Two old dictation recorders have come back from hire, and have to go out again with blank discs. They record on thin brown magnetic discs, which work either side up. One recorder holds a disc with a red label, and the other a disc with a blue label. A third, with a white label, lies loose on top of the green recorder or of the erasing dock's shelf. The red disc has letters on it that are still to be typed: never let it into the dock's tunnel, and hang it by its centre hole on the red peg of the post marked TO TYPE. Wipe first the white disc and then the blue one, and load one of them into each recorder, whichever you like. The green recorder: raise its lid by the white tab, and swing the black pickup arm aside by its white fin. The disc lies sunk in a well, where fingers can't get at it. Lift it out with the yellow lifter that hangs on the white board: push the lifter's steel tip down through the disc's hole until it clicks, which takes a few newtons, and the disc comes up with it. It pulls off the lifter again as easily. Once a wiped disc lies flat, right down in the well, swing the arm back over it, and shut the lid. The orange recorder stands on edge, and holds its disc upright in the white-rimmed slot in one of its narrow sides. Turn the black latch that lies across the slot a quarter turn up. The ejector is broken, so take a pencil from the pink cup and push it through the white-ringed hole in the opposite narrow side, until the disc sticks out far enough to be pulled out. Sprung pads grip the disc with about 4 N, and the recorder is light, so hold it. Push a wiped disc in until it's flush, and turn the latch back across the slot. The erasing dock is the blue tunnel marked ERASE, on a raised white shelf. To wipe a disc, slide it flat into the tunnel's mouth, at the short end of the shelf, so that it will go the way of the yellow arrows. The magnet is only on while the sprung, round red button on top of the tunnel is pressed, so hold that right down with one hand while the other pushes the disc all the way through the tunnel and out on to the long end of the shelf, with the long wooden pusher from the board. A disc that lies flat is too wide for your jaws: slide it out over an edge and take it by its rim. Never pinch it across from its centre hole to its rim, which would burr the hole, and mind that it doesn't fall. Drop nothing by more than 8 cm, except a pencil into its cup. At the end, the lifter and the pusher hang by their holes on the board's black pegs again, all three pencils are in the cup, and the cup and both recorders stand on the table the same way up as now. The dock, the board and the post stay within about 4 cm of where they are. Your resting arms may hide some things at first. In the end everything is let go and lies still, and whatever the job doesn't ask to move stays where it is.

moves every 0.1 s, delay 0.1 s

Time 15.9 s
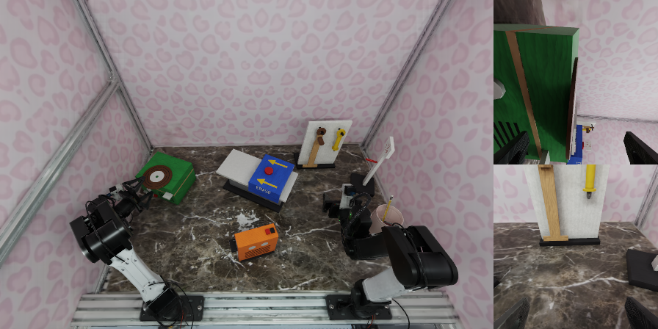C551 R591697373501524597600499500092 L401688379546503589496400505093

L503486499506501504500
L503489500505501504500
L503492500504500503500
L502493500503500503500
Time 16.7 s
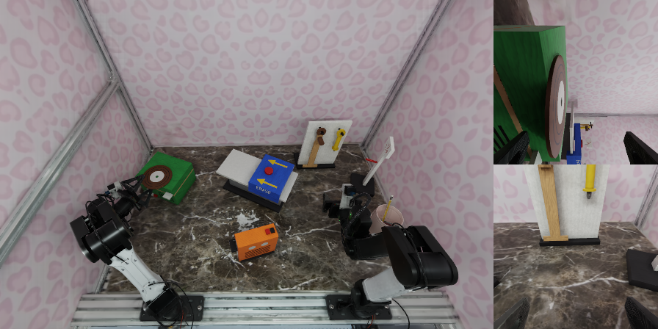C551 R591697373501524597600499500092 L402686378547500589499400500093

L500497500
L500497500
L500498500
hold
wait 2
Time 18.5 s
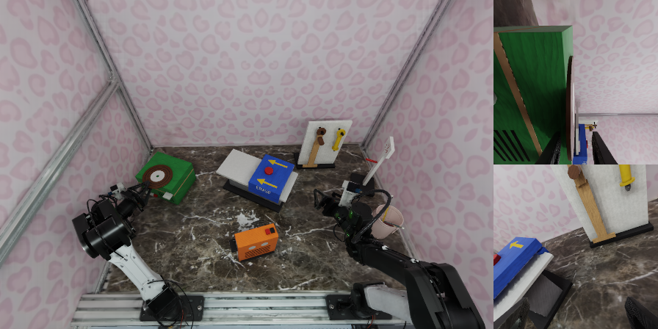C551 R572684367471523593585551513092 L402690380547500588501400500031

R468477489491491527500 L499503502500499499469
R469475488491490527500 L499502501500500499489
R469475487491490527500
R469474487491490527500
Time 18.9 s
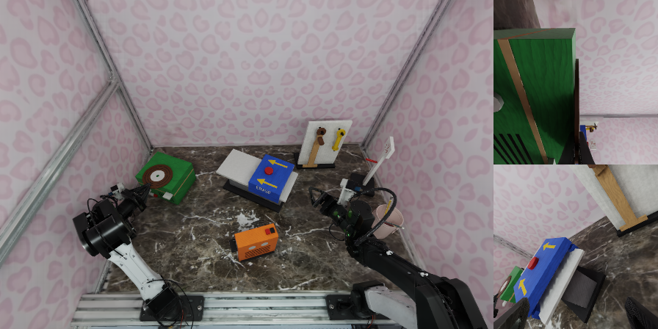C551 R564677364458521588568572515092 L401691380546500589500400500004

R469472487491490527500
R470470487491490526500 L499487494
R470468486491490526500 L498474488
R473469487491491524500 L512469487500501500497
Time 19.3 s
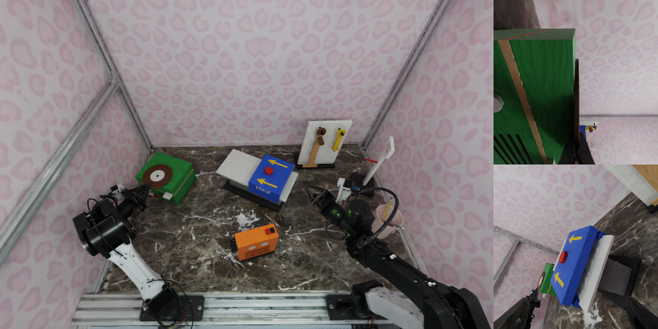C551 R555671360446516583546588513092 L401690380546500589500400500004

R476471488492492522500 L527467487500503501497
R480474489493493519500 L538474490499504500497
R481475489494493517500 L544484493497504498497
R482475490494493516500 L545488494497504498497
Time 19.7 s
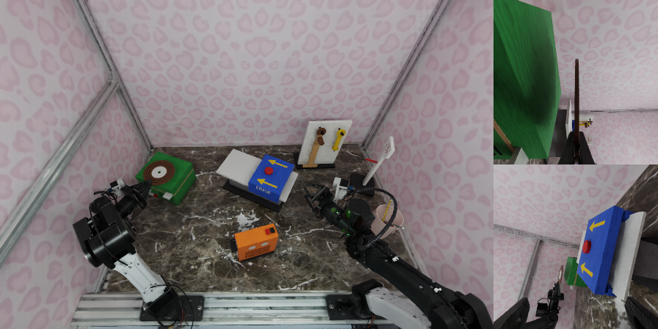C551 R548665357438511578528596508092 L411680377550499587501400499004

R483473490495493516500 L543489494497503499497
R485474491496494514500 L542488495498502500497
R486476491497494513500 L542488494499501500497
R487476492498495512500 L541489494499501500497
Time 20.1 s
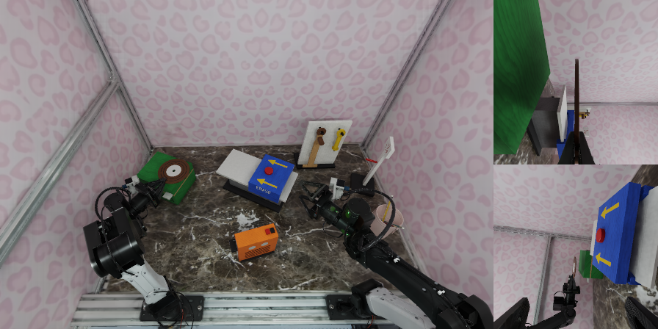C551 R545661355434508574516599503092 L424676377554500584500400500004

R489477493499495511500 L540491494499501500497
R490476493500496510500 L540490494499501500497
R491474494501496509500 L540491493499501500497
R492475494502497508500 L540492492499501500497
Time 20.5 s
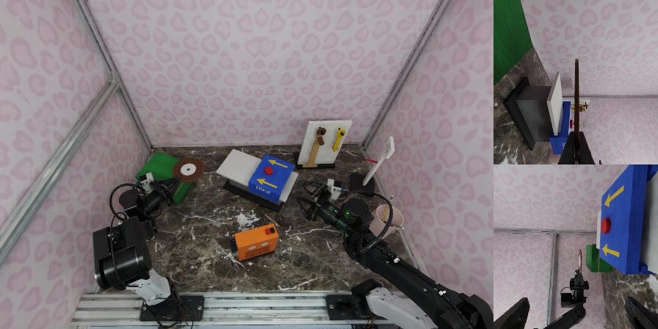C551 R542660353430507572507600497092 L441672375559500581500400500004

R493476495503497507500 L539493493499501500497
R494478495503497506500 L539494493499501500497
R495480497504498505500 L539494493499501500497
R496480497504498504500 L538495492500501500497
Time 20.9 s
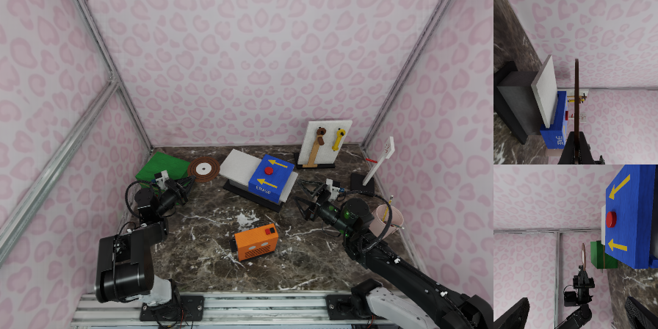C551 R541658352429505571503600495092 L456669374563499577499400499004

R497481497505498503500 L538495491500501500497
R497481498505499503500 L537495491500501500497
R497482498505499502500 L537494491500500500497
R497482498505499502500 L536494491500500500497
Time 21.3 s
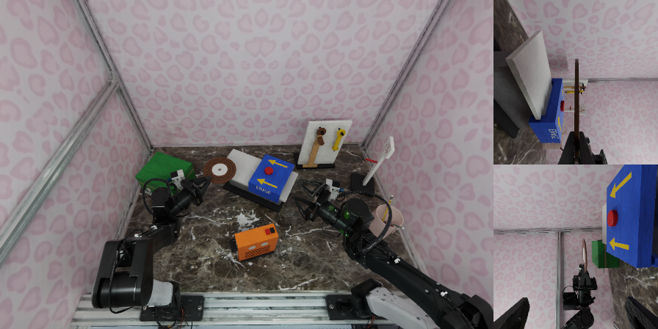C551 R540657352429504570502600496092 L471667371568499573499400499004

R498484498505499502500 L536494490500500500497
R499489499503499502500 L535494490500500500497
R500496499 L535492491500500500497
L535490491501500500497
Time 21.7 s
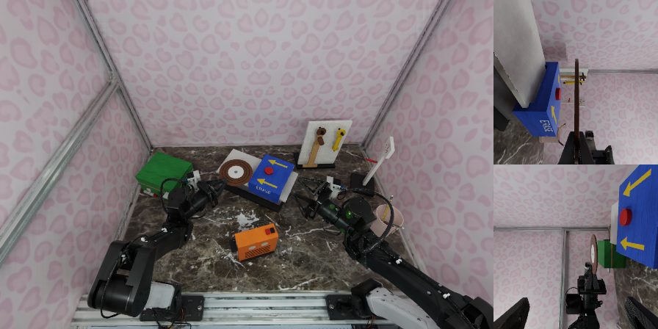C551 R540653352428500570500600500092 L486667367572500570499400500004

L535487492502500500497
L535483492503499500497
L534482493503499500497
L535484492502499500497
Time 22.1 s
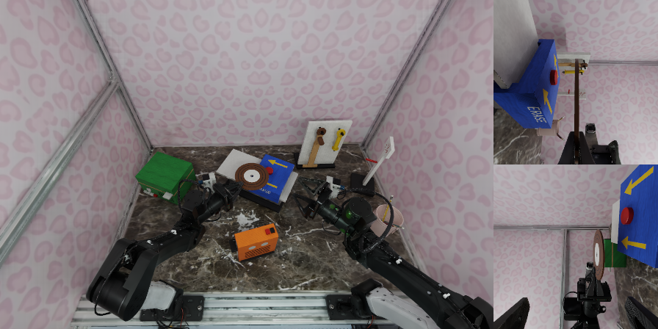C551 R540653352428500569500600500092 L500665363575500566499400501004

L532486493501499500497
L521490497
L516494499
L514495499500498501497
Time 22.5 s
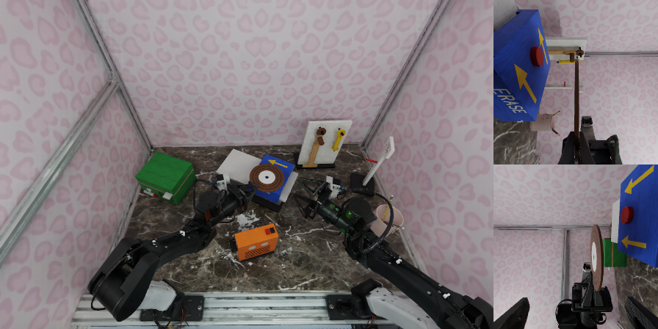C551 R539653351428500569500600500092 L509662360576499565499400500004

L515495499
L514493498
L511493498
L508493499
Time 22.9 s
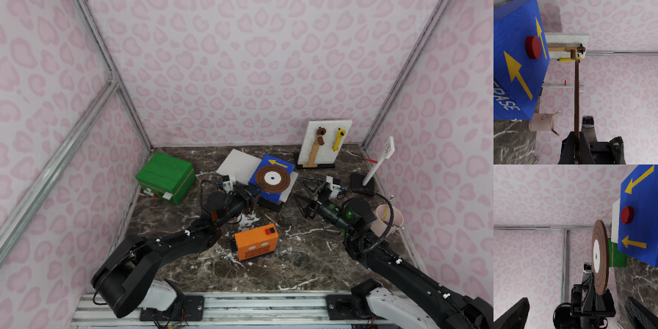C551 R539653351428500569500600500092 L515661359576500565499400501004

L507493499501499500497
L507493500
L507494499
L508494499
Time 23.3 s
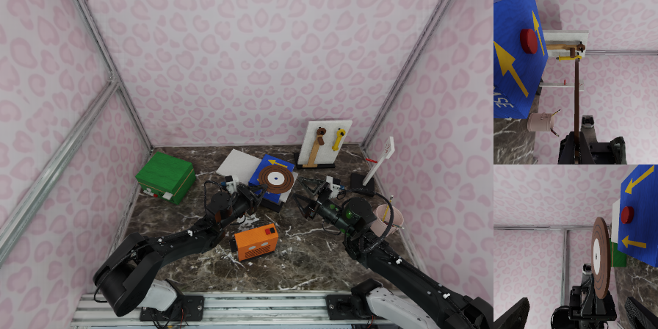C551 R539653351428500569500600500092 L518661358576500565499400501004

L505494499
L502494500
L499494501
L499494501
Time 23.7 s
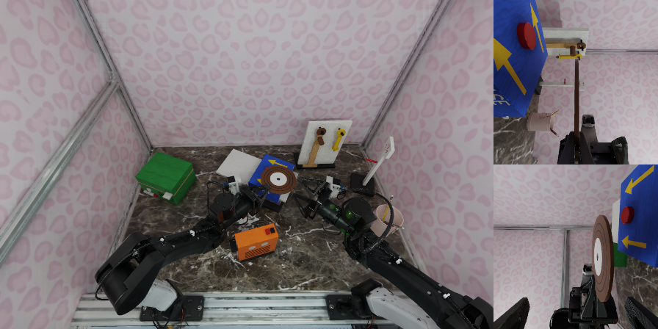C551 R539653351428500569500600500092 L519661358576500565500400501004

L500494500
L500494500
L500494500
L500495500
L500495499
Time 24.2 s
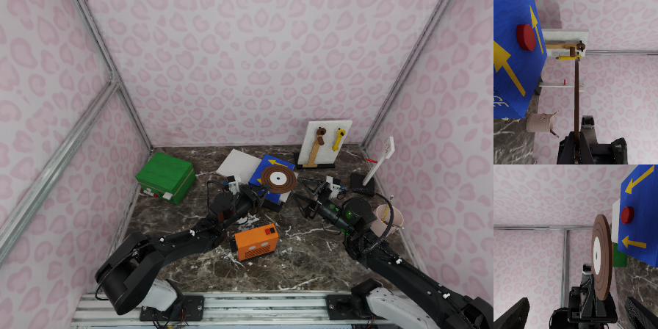C551 R539653351428500569500600500092 L519660358576500566499400501004

L499496499
L499497499
L499497499
L499496499
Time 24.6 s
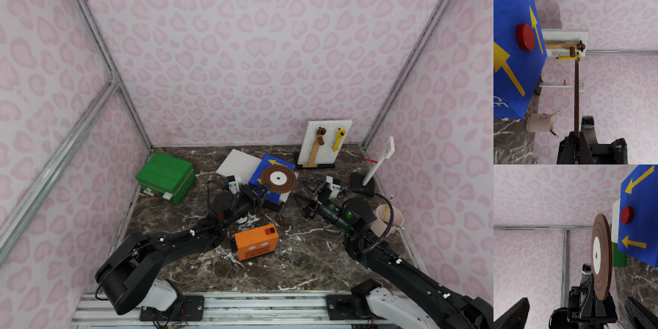C551 R539653351428500569500600500092 L519661358575501566500400501004

L499496499
L499497499
hold
hold
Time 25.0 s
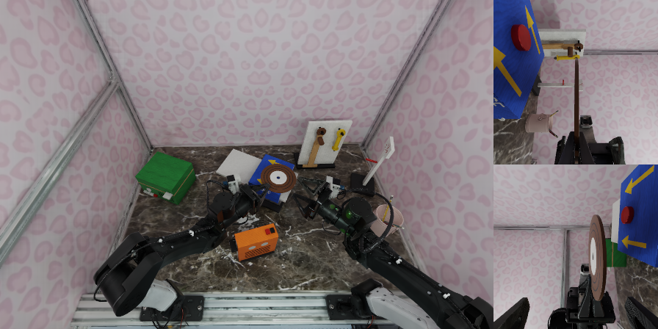C551 R539653351428500569500600500092 L519659358575499566499400500004

hold
hold
R498508506500501499460
R496516511500501499460
R493520515500501499460
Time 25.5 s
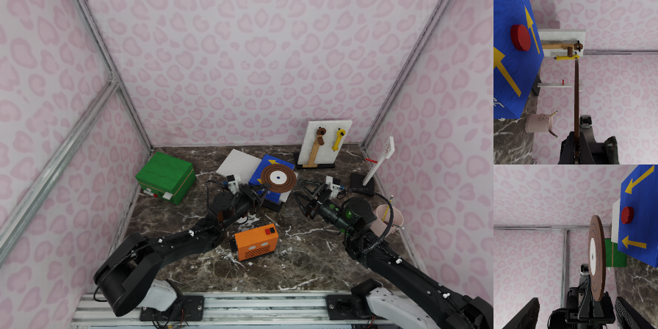C551 R539654353428500569500600499053 L519659358575499566499400500004

R492520516501501499477
R491512513502501499487
R491504511504501500500
R493499506504501500500
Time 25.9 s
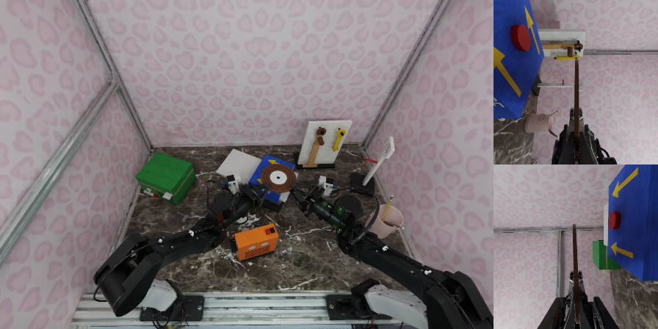C551 R536661357428503569501600496030 L519659358575499566499400500004

R497496505504502500500
R499494503504502500500
R499495503503502500500
R499496503503501500500
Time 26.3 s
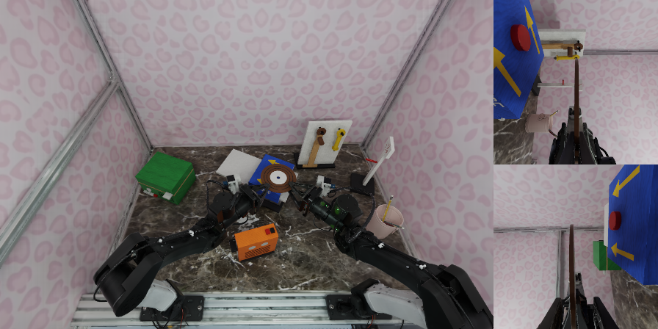C551 R536660357428502569500600497030 L519659358575499566499400500004

R499496502503501500500
R499497502503501499470
R499498502502501499470
R499499502501500500490
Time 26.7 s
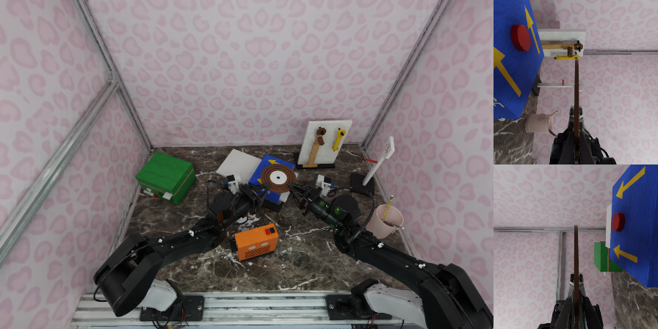C551 R535660358428501570501600500003 L519659358575500566499400500004

hold
hold
hold
L501501500499501500527
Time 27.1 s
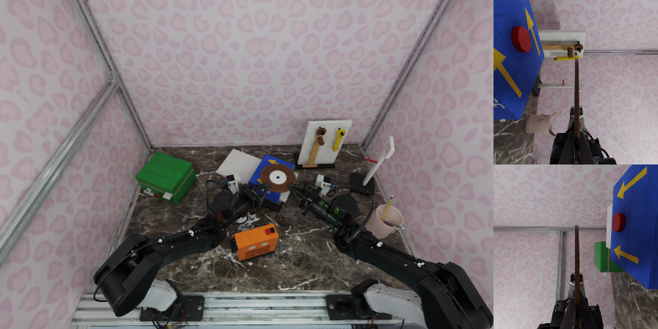C551 R535660358428500570500600500003 L519659358575500566500400500004

L501501500500501500527
L501501500500501500519
hold
R500499498
